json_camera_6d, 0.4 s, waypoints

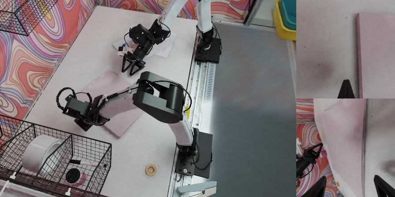R -101 -132 951, -56 81 17, 39 8 92, 77. L -268 84 837, -43 12 89, 62 -68 39, 0. Camera 810, 0 -51 -86
{"right": {"position": [-0.101, -0.132, 0.951], "rotation": [-0.728, -0.580, 0.365, 0.392, 0.084, 0.916], "gripper": 0.077}, "left": {"position": [-0.268, 0.084, 0.837], "rotation": [-0.657, -0.722, -0.219, 0.619, -0.682, 0.390], "gripper": 0.000}}

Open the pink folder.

{"right": {"position": [-0.106, -0.129, 0.939], "rotation": [-0.743, -0.567, 0.355, 0.360, 0.108, 0.927], "gripper": 0.076}, "left": {"position": [-0.268, 0.084, 0.837], "rotation": [-0.656, -0.722, -0.220, 0.618, -0.682, 0.392], "gripper": 0.000}}
